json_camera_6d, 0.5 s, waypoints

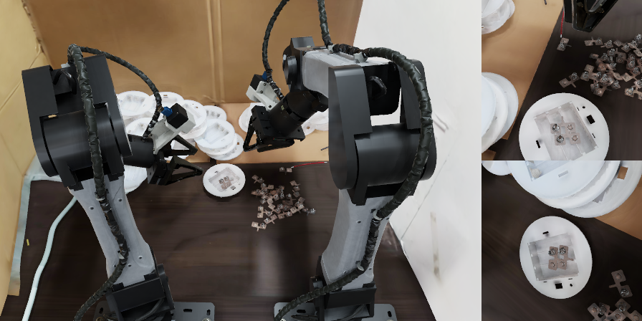R 27 -27 833, -53 48 70, 81 2 59, 31. L -92 0 835, 86 15 49, 26 70 -67, 55. Camera 719, -1 -66 -75
{"right": {"position": [0.027, -0.027, 0.833], "rotation": [-0.269, -0.876, 0.400, 0.807, 0.022, 0.591], "gripper": 0.031}, "left": {"position": [-0.092, 0.000, 0.835], "rotation": [0.448, -0.697, -0.560, 0.258, 0.700, -0.666], "gripper": 0.055}}

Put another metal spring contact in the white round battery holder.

{"right": {"position": [0.023, -0.038, 0.824], "rotation": [-0.270, -0.889, 0.369, 0.791, 0.013, 0.612], "gripper": 0.031}, "left": {"position": [-0.094, -0.010, 0.826], "rotation": [0.447, -0.681, -0.579, 0.267, 0.720, -0.641], "gripper": 0.055}}
